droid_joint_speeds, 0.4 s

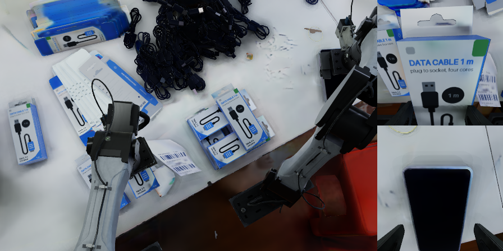R joints -60 115 82 -57 0 -35, 185 -531 39, 1 0 -100, -43 -90 0, 92. L joints -33 92 69 -69 0 -32, 226 61 109, -2 1 -100, -2 -100 -1, 62. Camera 75 -6 1078, 17 -10 -98, -49 -87 0

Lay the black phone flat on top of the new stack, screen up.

[0.00, 0.06, 0.00, 0.05, 0.00, 0.00, 0.00, -0.73, 0.69, 0.91, -0.24, 0.00, -0.68, 0.35]
